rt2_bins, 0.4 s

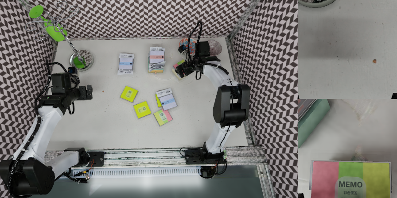R 484 -228 74, 44 30 -85, 56 -83 -1, 94. L 328 305 138, 56 0 -83, 0 -100 0, 94. Camera 3 -25 891, 34 0 -94, -2 -100 0

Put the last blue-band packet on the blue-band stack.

0 104 130 164 130 124 126 0 128 128 128 128 128 128 0
